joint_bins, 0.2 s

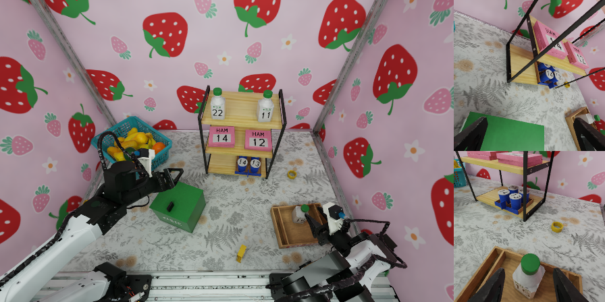R joints -67 62 28 -58 -73 -94, 197 -363 140, 88 37 -29, 40 -91 5, 50. L joints -22 60 44 -11 12 -33, 312 134 227, 72 -54 -44, -23 -79 57, 91. Camera -52 -59 791, 63 0 -77, -1 -100 0

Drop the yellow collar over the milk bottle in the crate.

161 124 142 171 153 185 155 128 128 128 128 128 128 255
